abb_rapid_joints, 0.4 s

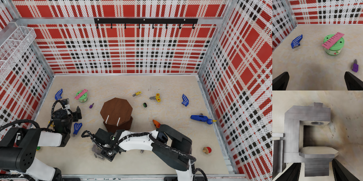R joints 68 109 68 -29 0 2, 160 77 24, 14 31 -94, 91 -42 0, 56. L joints -5 91 21 50 -16 -1, 386 321 89, 92 20 -33, 19 -98 -8, 91. Camera -124 -61 876, 64 -1 -77, -1 -100 1
T_ROB_R: MoveAbsJ [67.7,109.0,67.9,-28.8,0.5,2.3], vmax, fine, tool0;
T_ROB_R: g_MoveTo 55.7;
T_ROB_L: MoveAbsJ [-4.6,90.7,20.6,49.7,-16.1,-0.7], vmax, fine, tool0;
T_ROB_L: g_MoveTo 91.4;

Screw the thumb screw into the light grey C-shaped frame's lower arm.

T_ROB_R: MoveAbsJ [67.8,109.0,68.3,-28.7,0.8,2.2], vmax, fine, tool0;
T_ROB_R: g_MoveTo 55.1;
